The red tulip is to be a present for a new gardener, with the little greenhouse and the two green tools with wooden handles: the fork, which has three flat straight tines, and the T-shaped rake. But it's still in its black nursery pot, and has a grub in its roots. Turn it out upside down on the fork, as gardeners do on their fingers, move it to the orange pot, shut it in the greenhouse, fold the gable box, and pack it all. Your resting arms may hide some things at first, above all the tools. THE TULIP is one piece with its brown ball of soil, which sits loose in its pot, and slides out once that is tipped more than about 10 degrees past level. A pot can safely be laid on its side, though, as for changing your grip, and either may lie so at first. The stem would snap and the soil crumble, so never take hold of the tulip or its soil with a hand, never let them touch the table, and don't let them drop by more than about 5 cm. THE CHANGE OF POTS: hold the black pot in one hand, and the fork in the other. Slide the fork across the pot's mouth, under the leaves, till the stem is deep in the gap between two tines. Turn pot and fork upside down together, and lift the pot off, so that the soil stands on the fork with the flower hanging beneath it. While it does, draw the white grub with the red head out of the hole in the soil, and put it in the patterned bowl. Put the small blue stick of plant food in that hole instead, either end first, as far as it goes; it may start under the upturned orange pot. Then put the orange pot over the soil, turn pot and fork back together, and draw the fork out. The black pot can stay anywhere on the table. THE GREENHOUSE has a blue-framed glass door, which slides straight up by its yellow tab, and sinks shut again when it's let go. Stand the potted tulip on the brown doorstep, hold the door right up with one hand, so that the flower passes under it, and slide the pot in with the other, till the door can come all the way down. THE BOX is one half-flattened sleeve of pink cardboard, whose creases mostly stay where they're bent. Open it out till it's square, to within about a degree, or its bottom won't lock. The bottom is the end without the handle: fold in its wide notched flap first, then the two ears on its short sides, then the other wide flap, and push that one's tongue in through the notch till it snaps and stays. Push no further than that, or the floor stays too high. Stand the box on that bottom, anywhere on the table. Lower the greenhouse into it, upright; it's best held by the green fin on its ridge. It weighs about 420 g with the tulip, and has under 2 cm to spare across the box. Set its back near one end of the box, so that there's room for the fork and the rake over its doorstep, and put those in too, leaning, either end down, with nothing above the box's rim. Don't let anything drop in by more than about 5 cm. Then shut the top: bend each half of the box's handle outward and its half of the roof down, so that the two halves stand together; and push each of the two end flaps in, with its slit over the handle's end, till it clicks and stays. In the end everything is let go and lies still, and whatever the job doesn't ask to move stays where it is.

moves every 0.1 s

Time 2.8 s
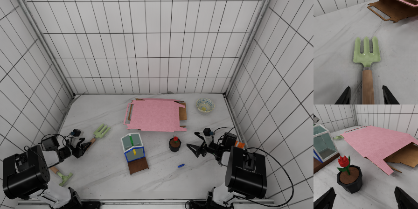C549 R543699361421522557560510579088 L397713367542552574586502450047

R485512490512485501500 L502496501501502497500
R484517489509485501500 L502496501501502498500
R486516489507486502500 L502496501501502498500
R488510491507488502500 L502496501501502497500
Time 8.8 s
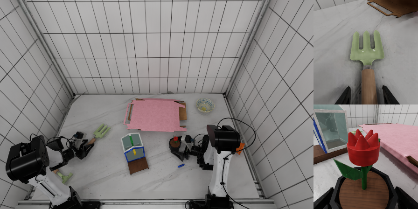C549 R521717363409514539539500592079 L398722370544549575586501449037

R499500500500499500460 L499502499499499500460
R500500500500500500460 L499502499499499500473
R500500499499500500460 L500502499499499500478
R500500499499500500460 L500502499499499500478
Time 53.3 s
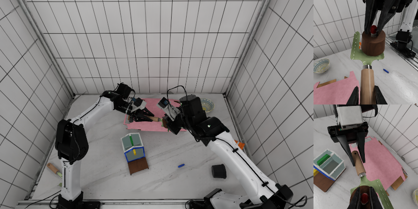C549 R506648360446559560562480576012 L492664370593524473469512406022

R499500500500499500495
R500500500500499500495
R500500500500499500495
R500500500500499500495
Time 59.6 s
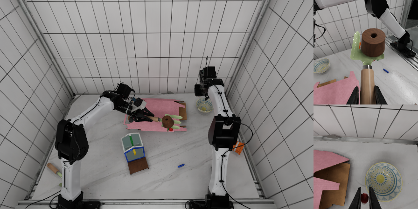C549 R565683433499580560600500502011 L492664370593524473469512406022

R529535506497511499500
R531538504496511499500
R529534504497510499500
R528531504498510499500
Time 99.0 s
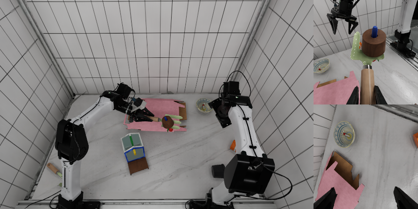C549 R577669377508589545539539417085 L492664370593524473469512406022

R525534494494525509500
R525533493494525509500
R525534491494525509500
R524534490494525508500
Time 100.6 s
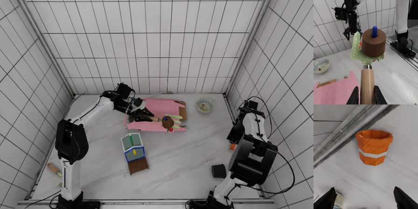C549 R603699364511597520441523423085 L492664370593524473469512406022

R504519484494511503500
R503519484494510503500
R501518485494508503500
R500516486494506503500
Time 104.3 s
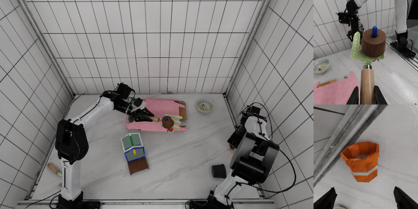C549 R606705359510598515427517433085 L492664370593524473469512406022

R499502496
R499502497
R500502498
hold
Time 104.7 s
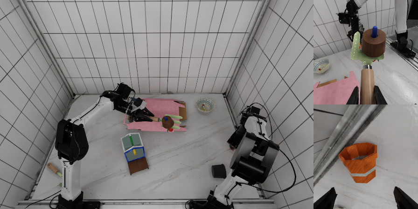C549 R606706358509599514427516433085 L492664370593524473469512406022

hold
R502502498499499500500
R503504498500498500500
R507508497500497501500
R509511496500496501500
R511515499501496501500
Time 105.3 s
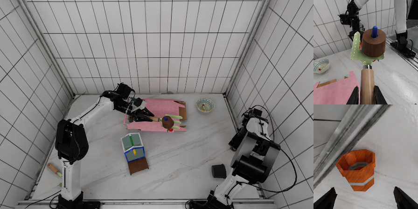C549 R608708356508599511427514433085 L492664370593524473469512406022

R510517502502496500500
R507519506503496500500
R504518509504497500500
R503513511504497500500
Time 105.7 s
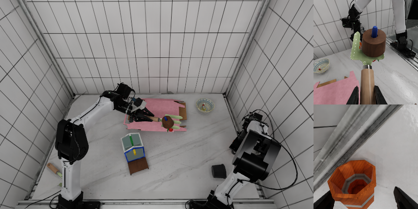C549 R610715355508599510428513432086 L492664370593524473469512406022

R502510511505497500500
R501509509504498500500
R500509508504498500500
R501508509503498501500
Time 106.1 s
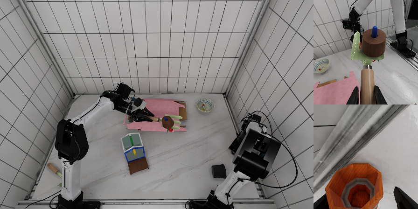C549 R611718355508599511428513432086 L492664370593524473469512406022

R501507509503498501500
R501507509503498501500
R502503507504499499500
R503500506504500498500
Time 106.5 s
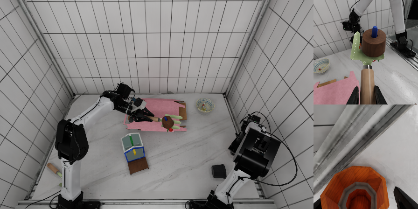C549 R611720356508599510428513432086 L492664370593524473469512406022

R502499505503500499500
R503496506503500499500
R503496506503500499500
R503496506503500499500
R503496506503500499500
R503496506503500499500
R503496506503500499500
R502496506503500499500
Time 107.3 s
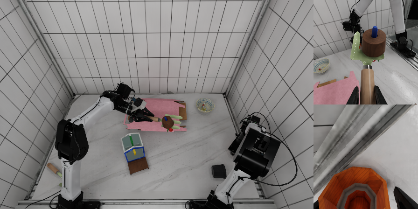C549 R611721356509599511428514432086 L492664370593524473469512406022

R502496505
R501497504
R501497504
R500497503
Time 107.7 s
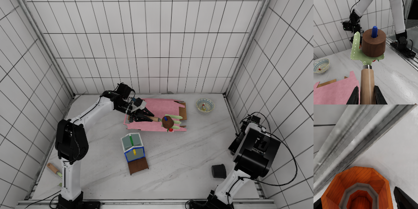C549 R611721356509599512428515432086 L492664370593524473469512406022

R500497503
R500497503
R500497503
R500497503
R500497503
R500497503
R500497502
R500497502
R500497502
R500497502501500500460
R500497502501500500460
R500497501501500500460
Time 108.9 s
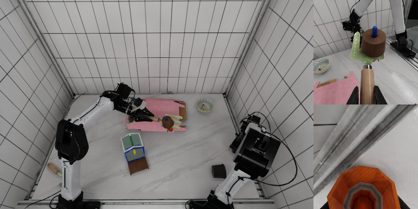C549 R612720357510599512428515432062 L492664370593524473469512406022

R499498501501500500460
R499498501501499500460
R499498501500500500460
R499498501
R500497501
R500498500
R500498501
R500498501
R500497501
R500497501
R500498501
R500498501
R500498501
R499498501
R500498501
R500498500
R497492500
R494487501
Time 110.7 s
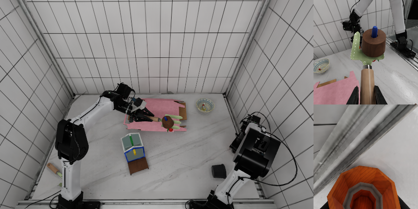C549 R611720357509599512428515432062 L492664370593524473469512406022

R488475502501499501490
R483463505502499501490
R473452514505496504490
R465448521507494508490
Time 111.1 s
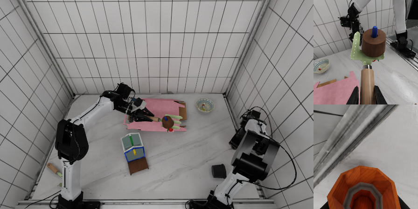C549 R608710360508598516430517431062 L492664370593524473469512406022

R458448525508492513490
R452449526509490517490
R446448523509489520490
R443447521509488521490
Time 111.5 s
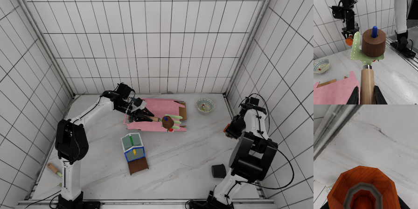C549 R596694371494596528435518426062 L492664370593524473469512406022

R441445516508488521490
R439443512508488521490
R438444506507487522490
R438444502507487522490
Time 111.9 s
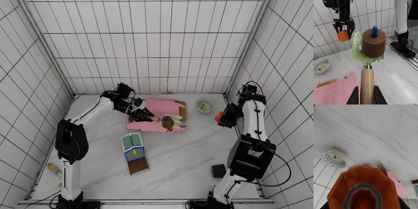C549 R581676378475590536442516420062 L492664370593524473469512406022

R438444496506487522490
R438443493506487522490
R436448489506486523490
R436451487506485524490
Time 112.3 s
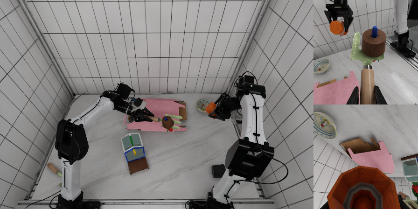C549 R565660378455580539451514414062 L492664370593524473469512406022

R439460485506486523490
R444463485506486522490
R453469486506488519490
R455470485506488519490
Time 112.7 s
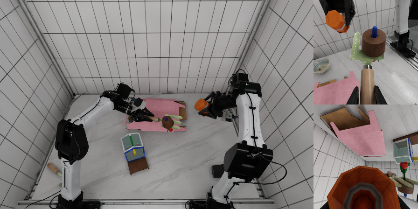C549 R550651376437569536459511409062 L492664370593524473469512406022

R455470484506487520490
R458473484505488519490
R455470480505486521490
R453467477506485523490
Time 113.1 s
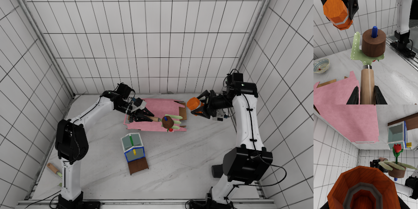C549 R539645372424557532468510406062 L492664370593524473469512406022

R451462473506483525490
R451458470507482526490
R457461472506483524490
R464468475504485522490
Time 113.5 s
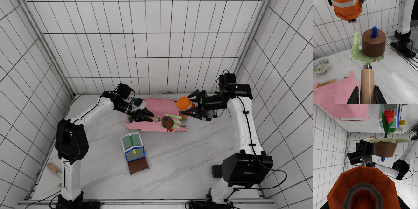C549 R526636365411540521481510402062 L492664370593524473469512406022

R471474479503487519490
R480481485502491514490
R482487489501491511490
R483491491500492509490
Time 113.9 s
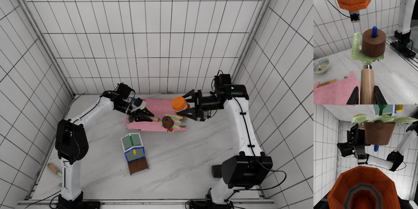C549 R520632361406531514488509401062 L492664370593524473469512406022

R482494491500491508490
R483496493499492508490
R486497495499493507490
R487500497498493506490
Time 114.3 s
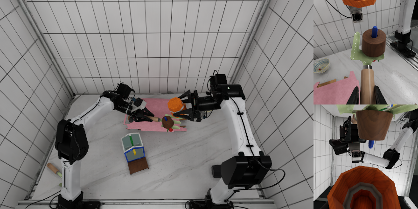C549 R516632359405529509493509401062 L492664370593524473469512406022

R488502499498494506490
R488503499498494506490
R491500498499495505490
R493499499499496505490
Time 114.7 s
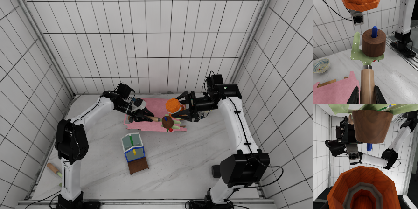C549 R514633359404528506496508400062 L492664370593524473469512406022

R494499499499496505490
R495498499499497505490
R495497498499497505490
R495497498499497505490
R495497498499497505490
R495497498499497505490
R495497498499497505490
R495497498499497505490
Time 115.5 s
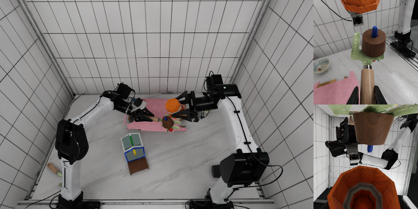C549 R514633360404528506496508400062 L492664370593524473469512406022

R495497498499497505490
R495498499499497505490
R497499499499498503490
hold
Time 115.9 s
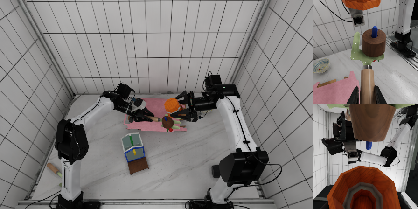C549 R513632359403525504498507400062 L492664370593524473469512406022

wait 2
R498503500497500499490
R497506500495500497490
R493509499492499495490
R490510498489499494490
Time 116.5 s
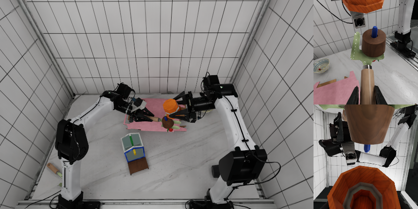C549 R511634359403525501500504400062 L492664370593524473469512406022

R489514499489499493490
R489516500490499492490
R492513499494501493490
R494510497497502494490
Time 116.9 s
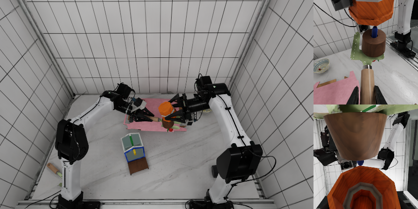C549 R507637358404528495503494400062 L492664370593524473469512406022

R496508496499502498490
R496506495500501501490
R500504497502500503490
R503503500504501505490
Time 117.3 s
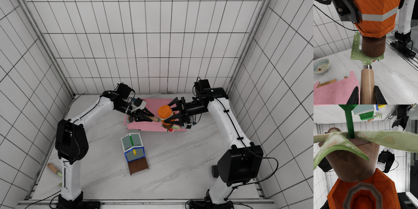C549 R506642357404528495503492400062 L492664370593524473469513406022

R502502500504500507490
R500502500505499509490
R497497499507498508490
R495497498508498507490
